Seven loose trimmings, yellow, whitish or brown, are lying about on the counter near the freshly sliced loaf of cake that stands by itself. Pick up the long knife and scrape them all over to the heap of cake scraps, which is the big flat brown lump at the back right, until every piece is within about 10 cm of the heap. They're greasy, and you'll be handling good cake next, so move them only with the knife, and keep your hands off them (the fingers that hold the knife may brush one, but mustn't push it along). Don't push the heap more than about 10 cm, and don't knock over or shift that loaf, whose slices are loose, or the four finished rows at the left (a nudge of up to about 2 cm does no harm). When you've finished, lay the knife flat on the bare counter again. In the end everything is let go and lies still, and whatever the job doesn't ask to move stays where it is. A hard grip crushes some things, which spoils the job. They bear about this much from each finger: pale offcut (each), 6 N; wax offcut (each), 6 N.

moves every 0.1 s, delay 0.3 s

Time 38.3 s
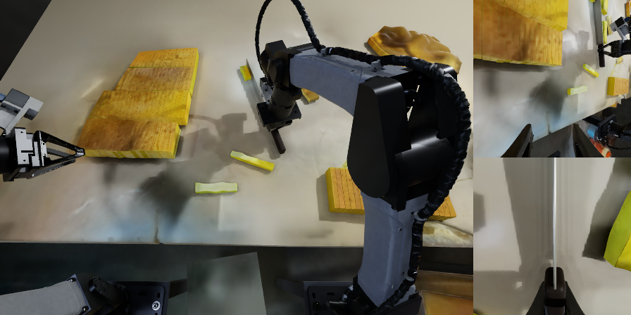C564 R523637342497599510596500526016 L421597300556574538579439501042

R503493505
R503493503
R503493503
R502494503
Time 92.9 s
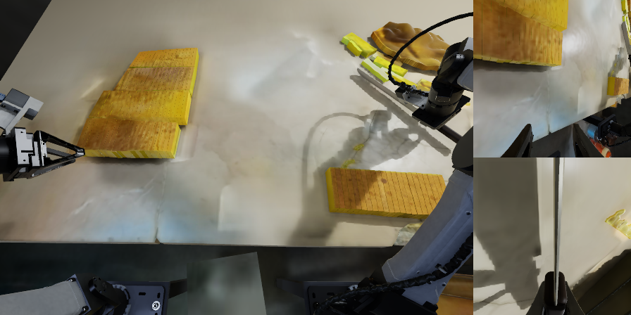C564 R638634343552585508570453554016 L421597300556574538579439501042

R487486502502489504490
R487486502502491504490
R487487500502492504490
R487487498501493504490
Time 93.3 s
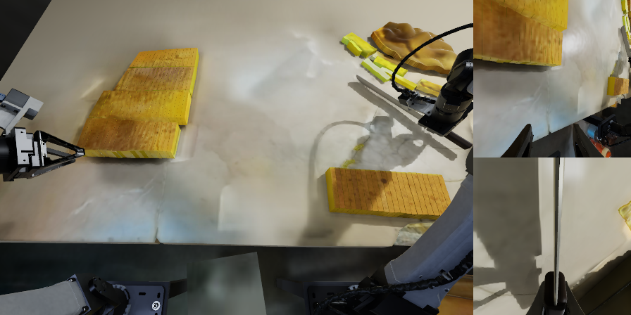C564 R639634339550586510567454559016 L421597300556574538579439501042

R487487497501493504490
R487487499501493504490
R487487500502494504490
R487487503502494504490
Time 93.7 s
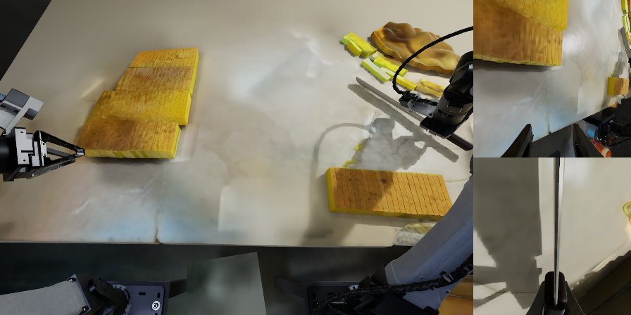C564 R640634337549586511566455560016 L421597300556574538579439501042

R486487504502494504490
R486487504502494503490
R486487504502494503490
R487488505502495503490
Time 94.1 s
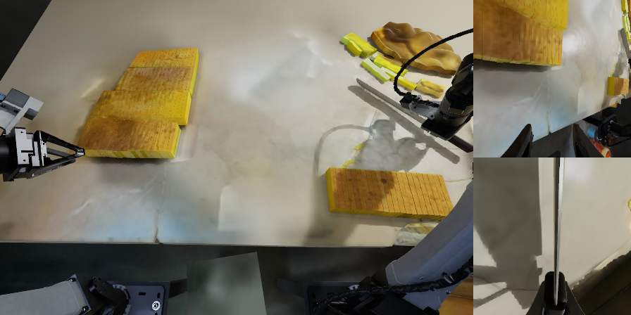C564 R640634336549587511566455560016 L421597300556574538579439501042

R491489506503496503490
R495493506503498502490
R497497505
R498499504
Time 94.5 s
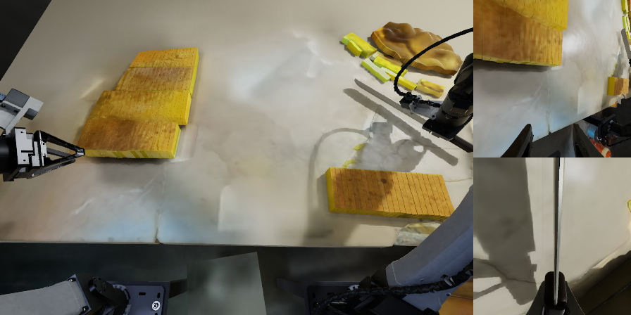C564 R638632335547588512565457563016 L421597300556574538579439501042

R499499503
R500499503
R501499502
R502499502
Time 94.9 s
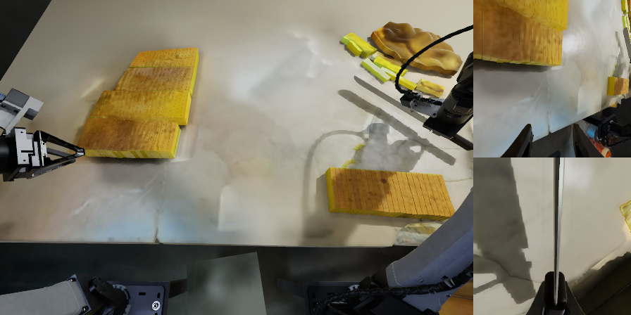C564 R637631336545588514565457563016 L421597300556574538579439501042

R502499502
R502499501
R502499501
R502499501
R502499501
R502499501
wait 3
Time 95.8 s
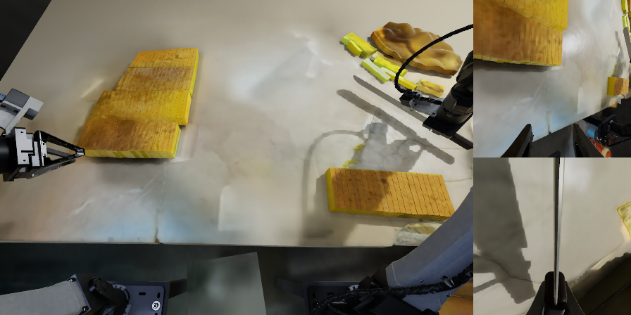C564 R637631337545588514564457563016 L421597300556574538579439501042

hold
R502504502501500499490
R503507504501500498490
R502515502
R500523499499500499490
R498526495497500501490
R496527493495500502490
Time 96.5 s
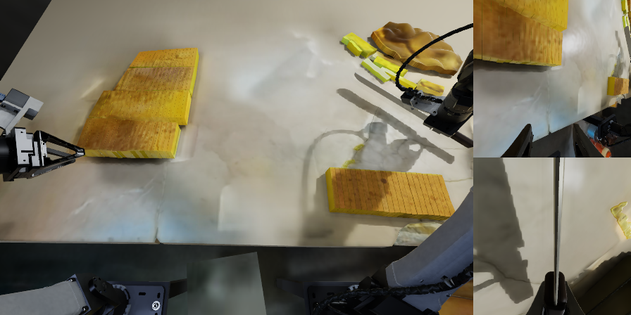C564 R638630338546587516564455562016 L421597300556574538579439501042

R496525493495500502490
R496525493495500502490
R495523492495500502490
R495523492494500503490
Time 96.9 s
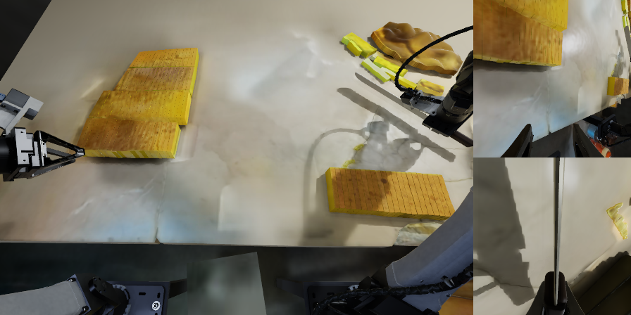C564 R638631339547586518563453561016 L421597300556574538579439501042

R494521491494500503515
R494518491494500503515
R494517491494500503537
R493515491494500503525
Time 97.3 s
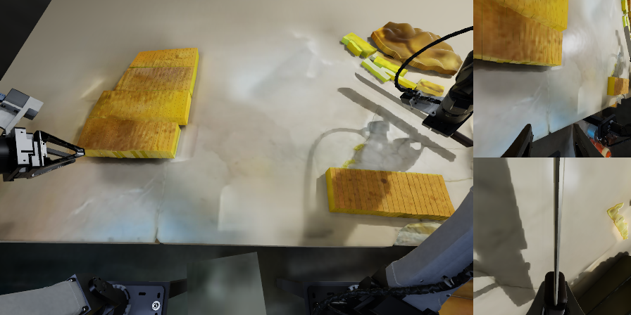C564 R638631339548586518563452561016 L421597300556574538579439501042

R490512487492499506530
R487510483490499508518
R486501482489499511513
R486495482488498514500
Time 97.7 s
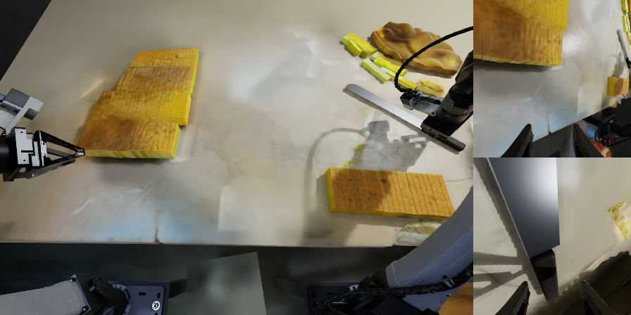C564 R638632338547586517564453561057 L421597300556574538579439501042

R488488483489498515500
R488489482488498516500
R489496478486498517500
R488502477485498518500
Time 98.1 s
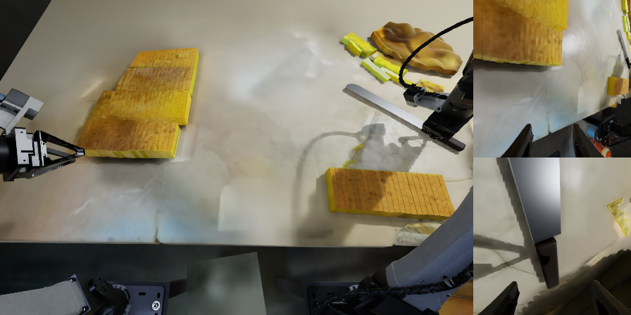C564 R637625337544589514565458563074 L421597300556574538579439501042

R489508480486498517500
R490510483487498516500
R492513487490498513500
R494516490491498510500
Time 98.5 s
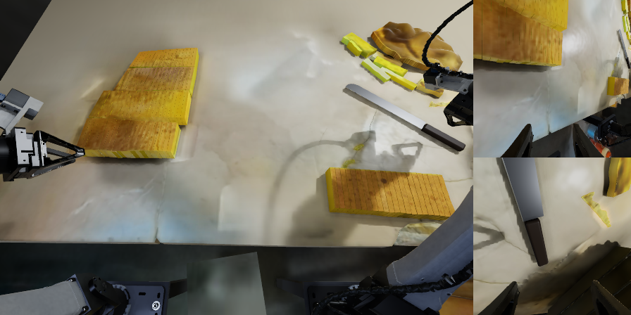C564 R638613338537592513568464564074 L421597300556574538579439501042

R492522489491498509500
R492525491492498508500
R492527490492498508500
R493526491492498508500
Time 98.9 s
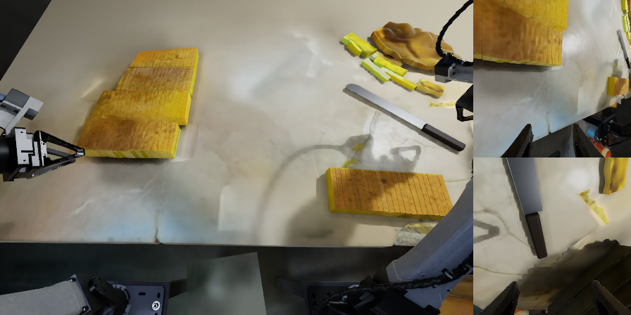C564 R639608337533594511570467564074 L421597300556574538579439501042

R493526491492498507500
R494526492493498507500
R495523493494498506500
R496516494495499505500
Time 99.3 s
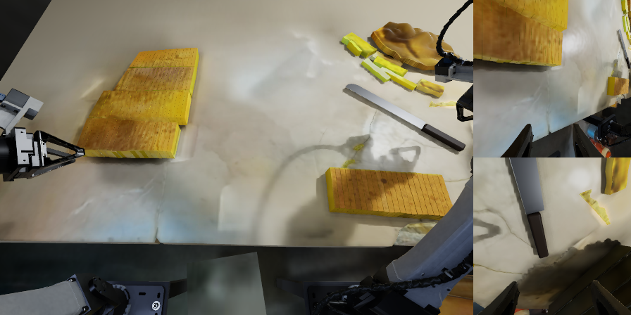C564 R639609337532594510570469565074 L421597300556574538579439501042

R497509495497500503500
R498503498
R499498500
R500497500
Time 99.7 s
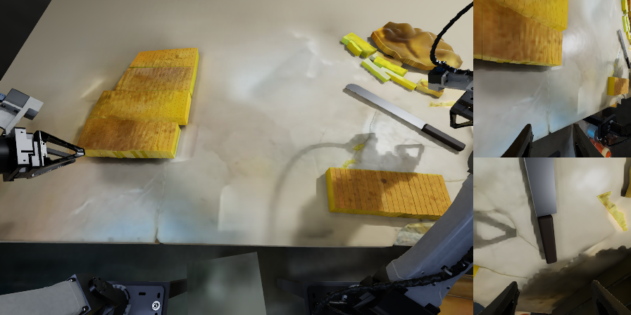C564 R637615335526596504571478567074 L421597300556574538579439501042

R500497500
R500497501
R500497501
R500497501
R500497501
R500496501
R501496501
R500496501
R501496501
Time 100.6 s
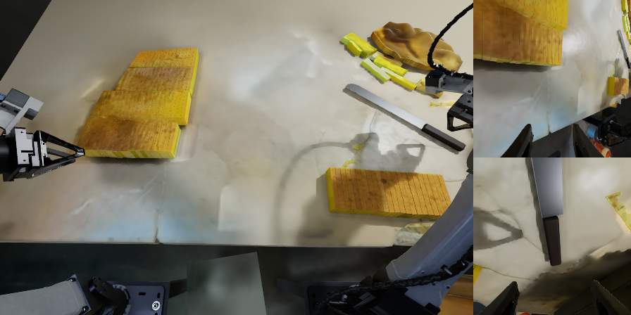C564 R637616335526597504571478567074 L421597300556574538579439501042

R500496501
R500495501
R501495501
R501495500
R501495500
R500495501
R500496501
R500498500
R501499500
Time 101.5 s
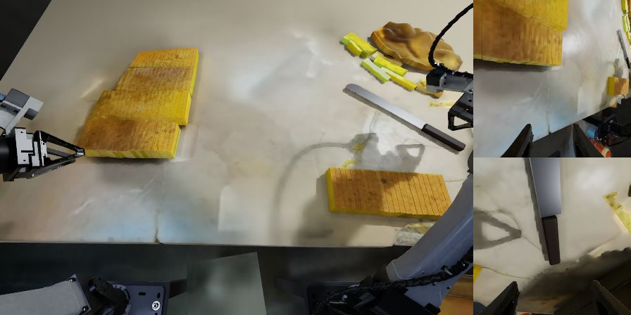C564 R637615335526596505571478567074 L421597300556574538579439501042

done
